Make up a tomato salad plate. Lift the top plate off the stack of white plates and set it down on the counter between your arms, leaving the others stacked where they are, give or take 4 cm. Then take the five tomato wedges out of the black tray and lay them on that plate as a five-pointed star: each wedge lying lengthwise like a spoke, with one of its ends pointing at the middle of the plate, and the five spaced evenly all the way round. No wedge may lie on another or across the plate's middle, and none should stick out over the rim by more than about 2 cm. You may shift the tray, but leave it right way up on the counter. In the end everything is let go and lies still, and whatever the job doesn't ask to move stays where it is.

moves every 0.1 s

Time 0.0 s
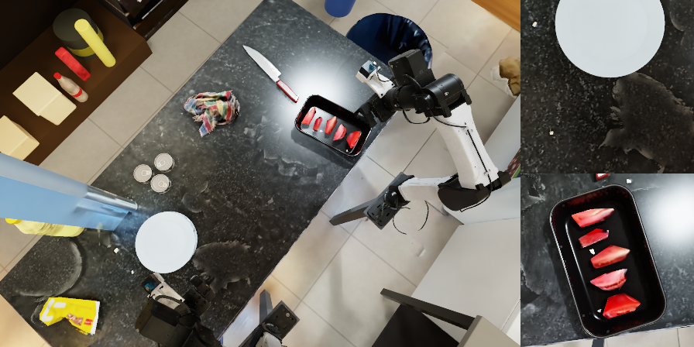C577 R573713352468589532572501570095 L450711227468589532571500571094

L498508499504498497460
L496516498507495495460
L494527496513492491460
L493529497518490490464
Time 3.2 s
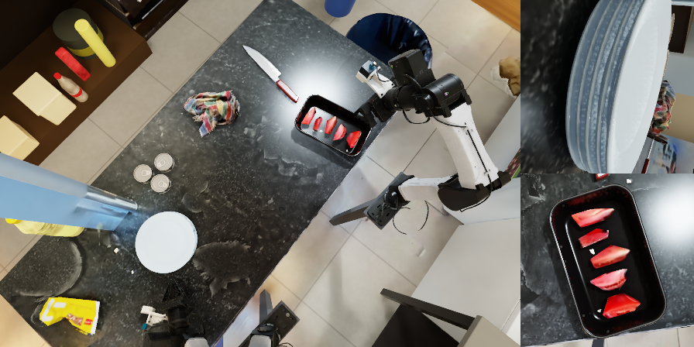C577 R573713352468589532572501570095 L429771228473542587484409539020

L496497506
L496497503
L497498502
L497498502
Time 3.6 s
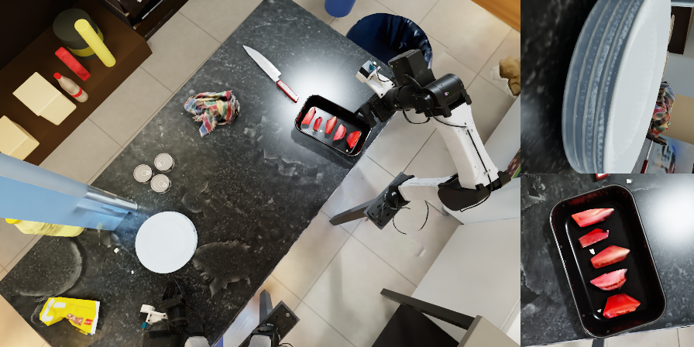C577 R573713352468589532572501570095 L428770229473542587483409538020

L497498502
L498498502
L498498502
L498498501
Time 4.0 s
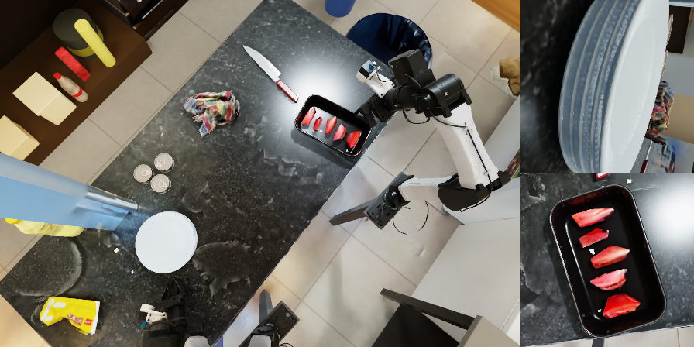C577 R573713352468589532572501570095 L428770229473542587483409538020

L498499500
hold
hold
hold
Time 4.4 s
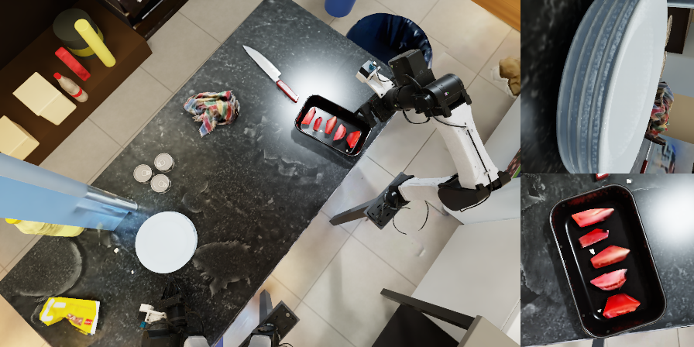C577 R573713352468589532572501570095 L427770229473541587484409538020

hold
L500502503
L500504506
L501506509
L501507509
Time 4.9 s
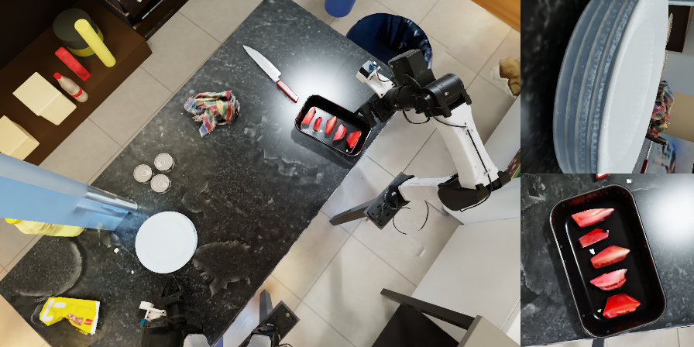C577 R573713352468589532572501570095 L427771231474541587484409538020

L500506509
L500506508
L500505508
L500504508
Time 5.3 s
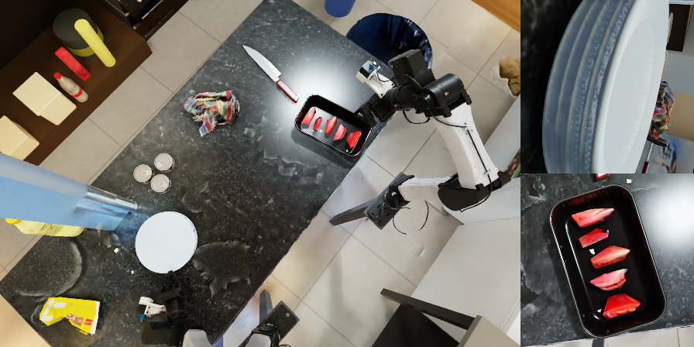C577 R573713352468589532572501570095 L426771234474541587485409538020

L500503507
L499502507
L499500506
L498498505
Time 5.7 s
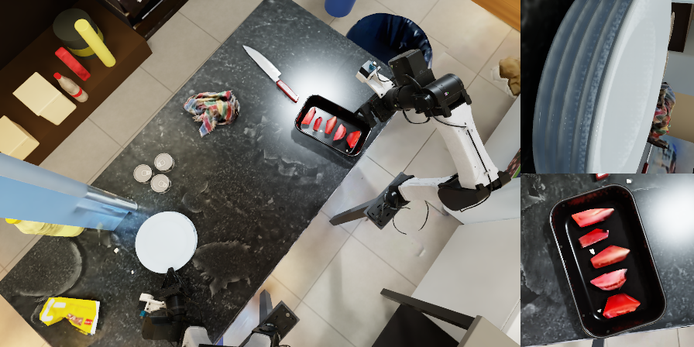C577 R573713352468589532572501570095 L426772237474541587484409538020

L498496505
L497494505
L497495507
L496497509
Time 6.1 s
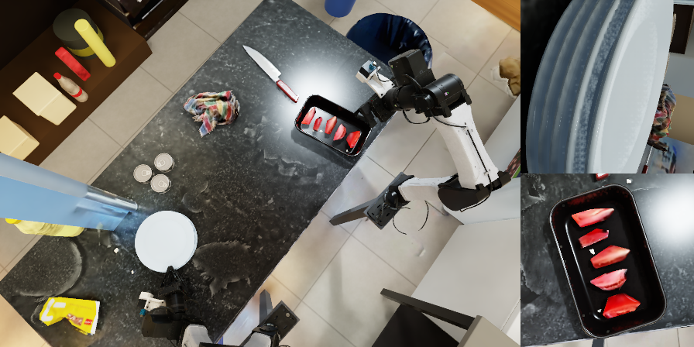C577 R573713352468589532572501570095 L426772238474542587483410539020

L496501510
L495504509
L496505508
L497506507
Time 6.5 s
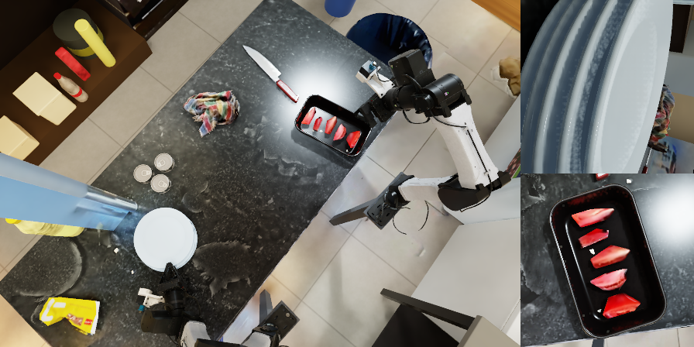C577 R573713352468589532572501570095 L425772241474541587485409538020

L498508507
L498508506
L499509506
L499509505
